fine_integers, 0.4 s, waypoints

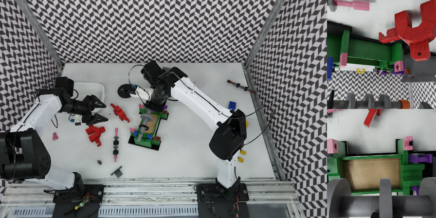R 317 0 188, 17 30 -94, 96 -28 8, 10. L 310 212 148, 19 -70 -69, 97 25 1, 66. Camera -119 -39 880, 52 -1 -85, -1 -100 1
31715,-50,18845,-23581,-17904,-4863,994,30998,21190,14761,14806,19146,-6304,6576

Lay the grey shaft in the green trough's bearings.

31109,808,16900,-23321,-17837,-3983,0,31008,21187,14760,14788,19154,-6314,6626
